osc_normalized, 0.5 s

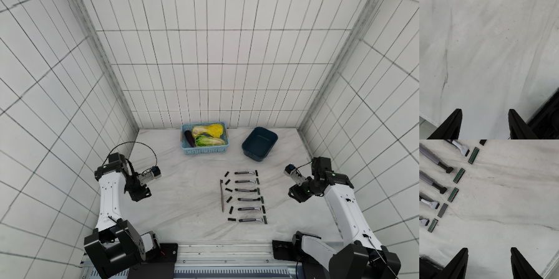R 216 -319 137, 29 14 -95, 52 -85 3, 50. L 216 345 162, 20 -24 -95, -81 -58 -3, 50. Camera -118 61 892, 65 0 -76, 0 -100 -1

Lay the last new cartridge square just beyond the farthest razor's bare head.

[-0.001, -0.001, 0.006, -0.006, 0.000, -0.005, -0.09, 0.000, 0.000, 0.000, 0.000, 0.000, 0.000, -0.09]
